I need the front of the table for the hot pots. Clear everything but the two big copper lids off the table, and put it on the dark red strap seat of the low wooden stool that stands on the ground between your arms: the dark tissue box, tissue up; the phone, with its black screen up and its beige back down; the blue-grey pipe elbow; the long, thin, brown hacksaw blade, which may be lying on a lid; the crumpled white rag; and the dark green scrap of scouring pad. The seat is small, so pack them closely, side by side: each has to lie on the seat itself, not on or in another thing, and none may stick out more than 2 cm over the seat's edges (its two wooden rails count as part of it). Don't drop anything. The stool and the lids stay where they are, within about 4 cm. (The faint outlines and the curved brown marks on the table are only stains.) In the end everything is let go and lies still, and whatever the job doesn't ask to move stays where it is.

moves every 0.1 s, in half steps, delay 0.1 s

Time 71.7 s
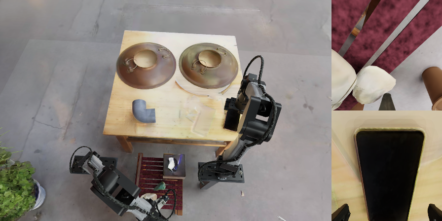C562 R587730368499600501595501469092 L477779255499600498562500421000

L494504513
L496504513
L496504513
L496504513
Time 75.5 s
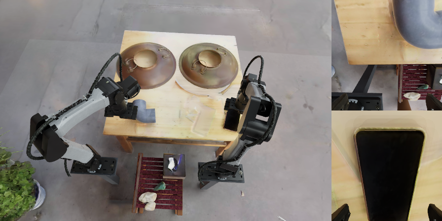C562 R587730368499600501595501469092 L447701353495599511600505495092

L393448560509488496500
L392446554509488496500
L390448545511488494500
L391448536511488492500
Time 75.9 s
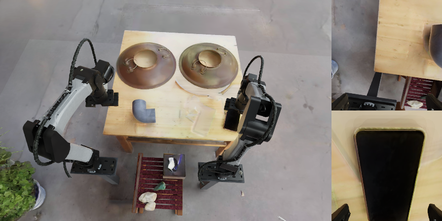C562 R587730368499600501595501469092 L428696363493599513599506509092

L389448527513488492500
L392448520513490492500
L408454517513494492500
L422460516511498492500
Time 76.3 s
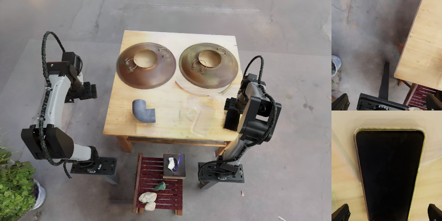C562 R587730368499600501595501469092 L403689367491598516596504526092

L462474517507504493500
L493484518507508493500
L513488516507510493500
L517486515507508493500
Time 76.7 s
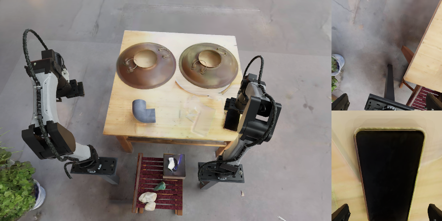C562 R587730368499600501595501469092 L393687367492598516595503530092

L517486515507508495500
L515486516507506495500
L511488514508504497500
L508492511506502497500
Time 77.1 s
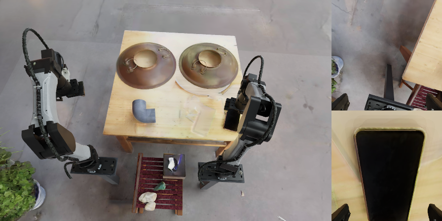C562 R587730368499600501595501469092 L394686368493598517596502528092

L505498507
L503498504
hold
hold
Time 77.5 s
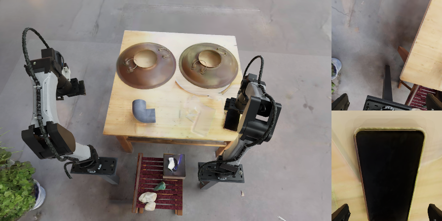C562 R587730368499600501595501469092 L396685369495598519596500527092

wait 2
R502516500
R502530500500502500500
R502534500
R502534502
R505526507
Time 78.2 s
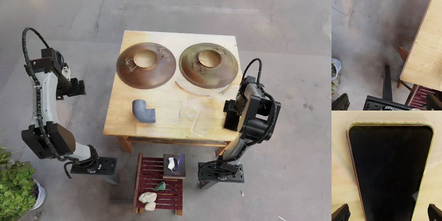C562 R587734367499600499595501469092 L396685369495598519596500526092

R505520507
R505518507
R505516505
R503514504
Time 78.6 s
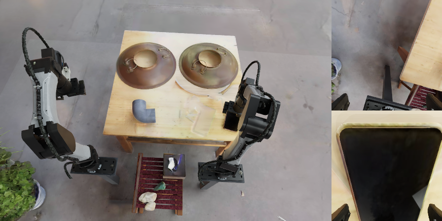C562 R587737367499600500595501468092 L396685369495598519596500526092

R503516504
R503518504
R503516504
R502512502
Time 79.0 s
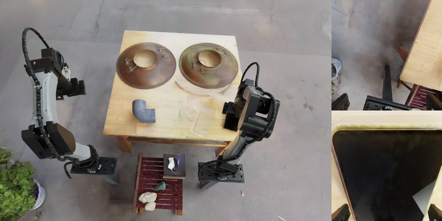C562 R587739367499600501595501468092 L396685369495598519596500526092

R502512500
R502512500
R500512500
R500512500
R500510500
R500512500
R500510500
R500510500500502498463
R500510500500502498463
R500512500500502500478
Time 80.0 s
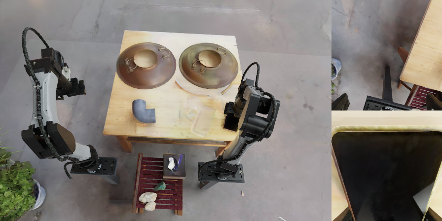C562 R588739368499600501595501468077 L396685369495598519596500526092

R500510498500502500479
R500512498500502500479
R500512498
R500510500
R500510500
R500512498
R500512498
R500512498
R500512498
R500512498
R498480498
R497448496
R467432474500498500490
R437414455
R407424436506494497490
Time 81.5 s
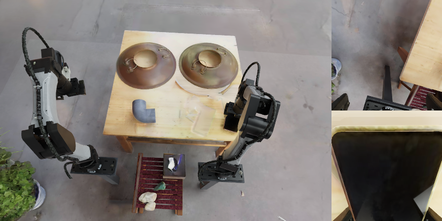C562 R586736365499600499595501468077 L396685369495598519596500527092

R387450419502492500490
R383478406498494500490
R387488407
R389486415502502500490
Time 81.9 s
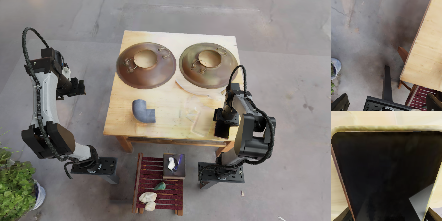C562 R568730353499600500597501476077 L396685369495598519596500527092

R390482421504502499490
R392484420504504501490
R391486416504508501490
R393488414502510502490
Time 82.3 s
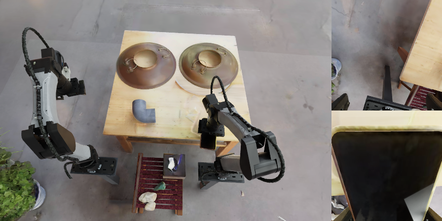C562 R548730339500600500599500485077 L396685369495598519596500527092

R393490414502512502490
R393490416502514502490
R393490416502516502490
R390492421502518502490
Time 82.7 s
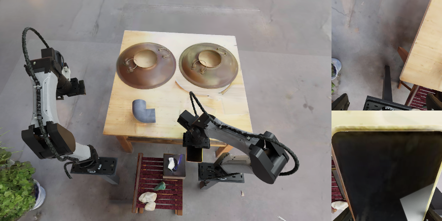C562 R530730324500600500600500492077 L396685369495598519596500527092

R379488429503518504490
R363488442506516509490
R354490448506512513490
R350502461504510511490
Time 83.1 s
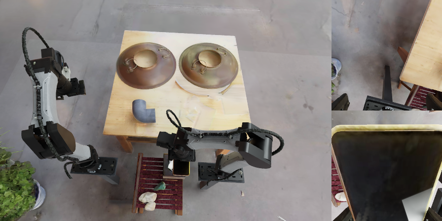C562 R514732310504600500600496493077 L396685369495598519596500527092

R348510471504508511490
R346522490502504512490
R348530502502500512490
R372546509502498512490
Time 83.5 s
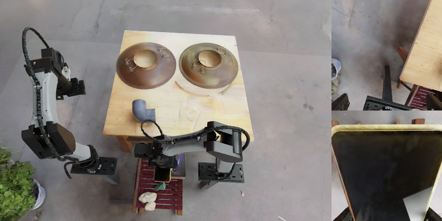C562 R492738306504600500600496492077 L396685369495598519596500527092

R394560509502496510490
R432574504502496510490
R453582500501496508490
R465586500502498510490
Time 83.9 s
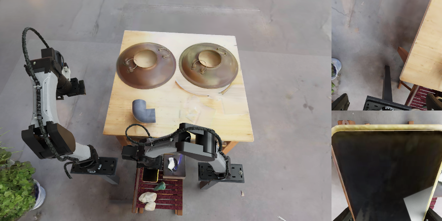C562 R479752307504600500600496492077 L396685369495598519596500527092

R473592499502498510490
R479592498502498510490
R477588498502498510490
R473550499502496510490
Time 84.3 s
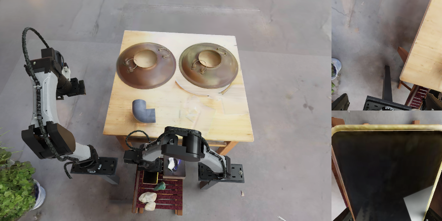C562 R479766307504600500600496492077 L396685369495598519596500527092

R473518499502496510490
R473494499502498510490
R477488498501498508490
R483488497501498506490
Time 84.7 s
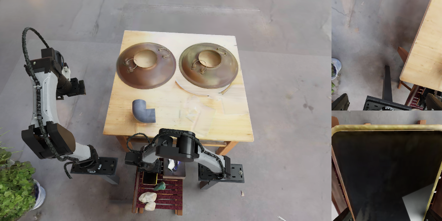C562 R477774308501600501600499492077 L396685369495598519596500527092

R487488496
R489488498
R489488498
R490488500
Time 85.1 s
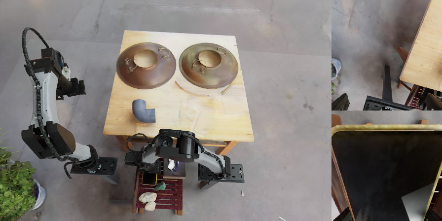C562 R477774307501600501600499493077 L396685369495598519596500527092

R490488502
R490488502
R490490502
R492492501
R494494501
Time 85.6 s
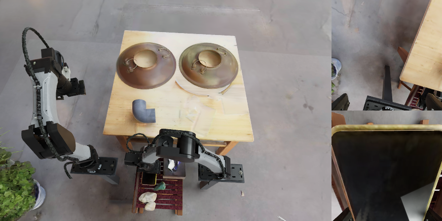C562 R476773307500600501600500493077 L396685369495598519596500527092

R496498501
hold
hold
hold
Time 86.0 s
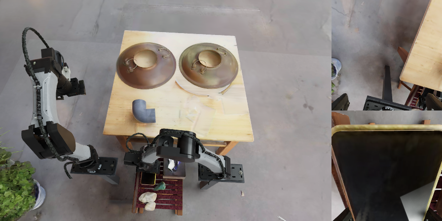C562 R475773307499600501600501493077 L396685369495598519596500527092

hold
R502512498
R501520496
R501526494
R503528495
R506534497
R510540498
R512542498
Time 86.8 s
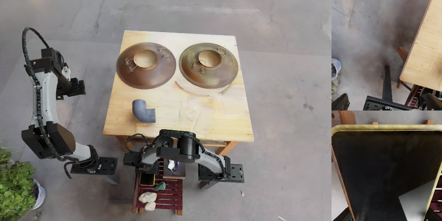C562 R474773306497600501600503494077 L396685369495598519596500527092

R514544497501500494490
R512542498
R510540498
R510534500
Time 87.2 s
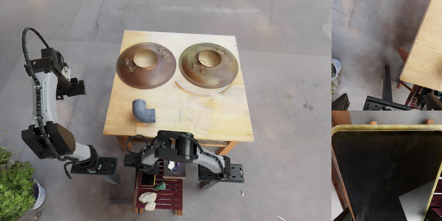C562 R474776306498600501600502494077 L396685369495598519596500527092

R511530502
R511526502
R513526502
R513528502
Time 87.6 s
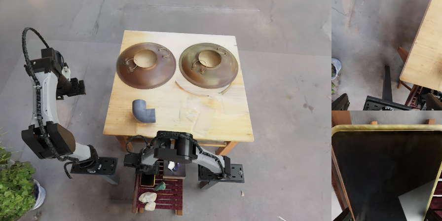C562 R474776306497600501600503494077 L396685369495598519596500527092

R513524502
R508514501
R504506501
R504506501
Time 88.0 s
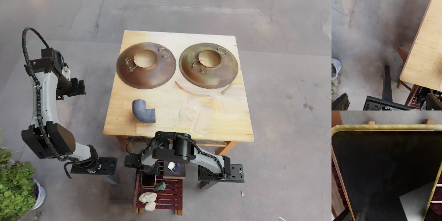C562 R475779306499600501600501494077 L396685369495598519596500527092

R504506501
R504506501
R504506501
R504506501
R506506501
R506502501
R506498501
R506498501500502498514
R504498501500502498510
R504498501500502500508
hold
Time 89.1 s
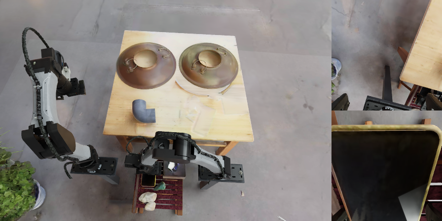C562 R476779306501600501600499494087 L396685369495598519596500527092

hold
hold
R506498499
R506498499
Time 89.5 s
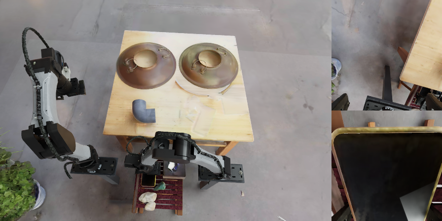C562 R475779306499600502600501494087 L396685369495598519596500527092

R506470499
R506440499
R506396499
R502358500
R500336502500500500500
R505334503502498498500
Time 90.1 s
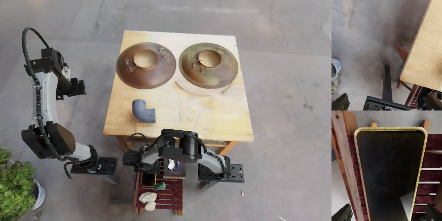C562 R474767306498600502600503494087 L396685369495598519596500527092

R506338509505498495507
R509340515509496492507
R509342525513496492505
R508344533515494491500
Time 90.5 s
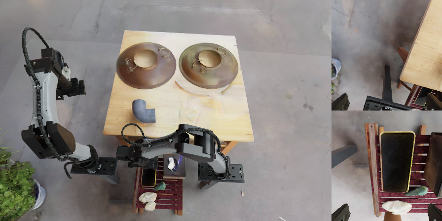C562 R471744308496600506600505494092 L396685369495598519596500527092

R509356559517492493500
R511368579519492492500
R512396612521492492500
R514418630521490492500
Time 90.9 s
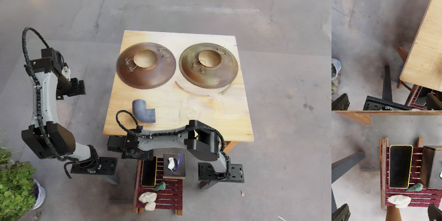C562 R466725317495599514600505496092 L396685369495598519596500527092

R511450636521488492500
R507474637519486490500
R503490636518486489500
R497492637519486490500
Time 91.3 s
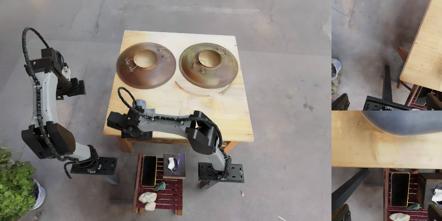C562 R466718339496597524600505496092 L396685369495598519596500527092

R493486640519484494500
R491482640520484496500
R489482640518486497500
R485482639518486499500
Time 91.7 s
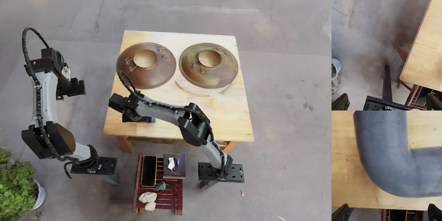C562 R464719361499595532600502500092 L396685369495598519596500527092

R488484622516486497500
R493484603515488495500
R497484562509488496500
R503484528506490497500
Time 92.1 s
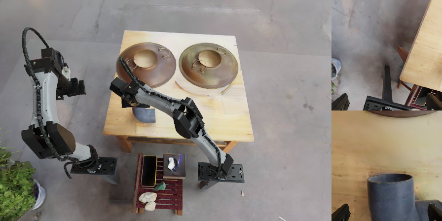C562 R461719381497592540600502502092 L396685369495598519596500527092

R507484507502492498500
R505484503
R505482503
R505482503
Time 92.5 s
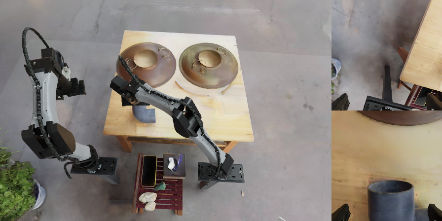C562 R462719383498591541600500505092 L396685369495598519596500527092

R505484503
R505484503
R503484504
R502484502
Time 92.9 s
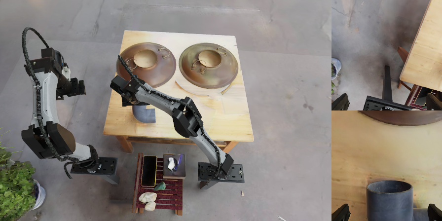C562 R462719383498591540600499507092 L396685369495598519596500527092

R500484500
R498484500
R498486500
R498488500
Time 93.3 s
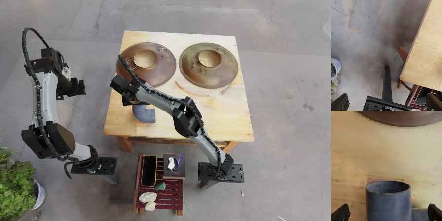C562 R462719383498591540600499507092 L396685369495598519596500527092

R498492500
R498496500
hold
hold
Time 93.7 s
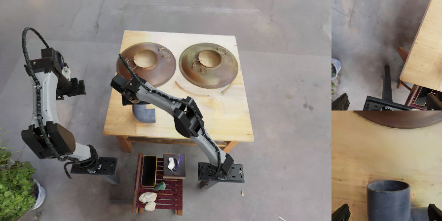C562 R462717383497591541600500507092 L396685369495598519596500527092

hold
R501522496
R503542493500502500500
R503558493
R497560496
R492552501
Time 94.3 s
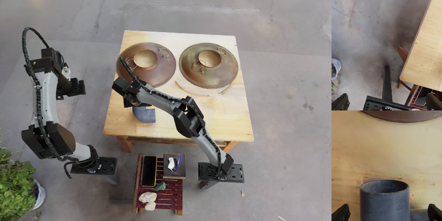C562 R464722382499592540600499507092 L396685369495598519596500527092

R490544502
R492540501
R494538499
R496536499
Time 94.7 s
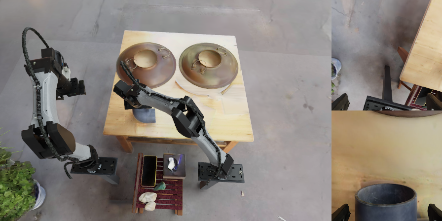C562 R463727382497591541600500507092 L396685369495598519596500527092

R498536498
R497538496
R501542496
R501536496
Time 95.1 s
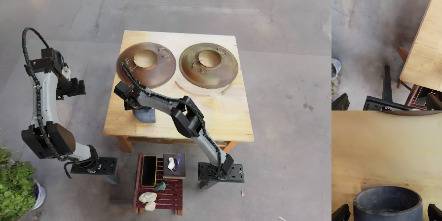C562 R463729383496591542600501507092 L396685369495598519596500527092

R501532494
R501528496
R501528494
R503528493497502496463
